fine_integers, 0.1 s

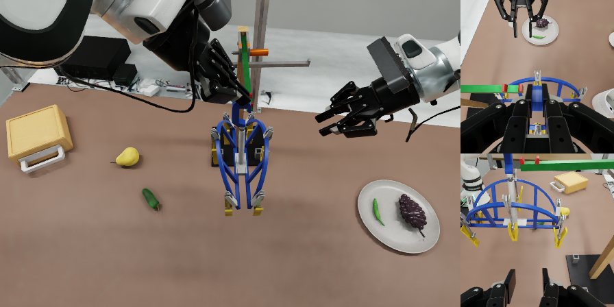R 544 -166 416, -13 76 -64, 99 17 0, 37. L 474 14 540, 11 -63 -77, -99 -17 0, 14. Camera 147 -15 839, 56 9 -82, 15 -99 0
54445,-16609,41632,-15341,-18133,-7148,3705,47405,1421,54008,19894,-16701,7213,1379

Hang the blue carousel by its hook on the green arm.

54445,-16609,41632,-15343,-18139,-7146,3689,48227,1237,53826,19902,-16751,7319,22
